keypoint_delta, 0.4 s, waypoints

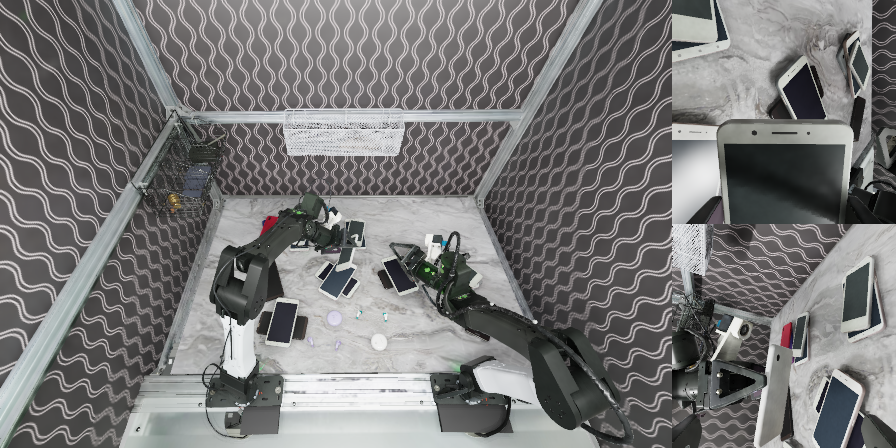R 185 712 451, -64 22 74, 39 92 6, 89. L 32 754 501, 74 67 5, 67 -72 -18, 65. Camera 900, 0 78 62, 100 0 0

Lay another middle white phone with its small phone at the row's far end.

R560515507495618489596546492 L532527464373619529407513535
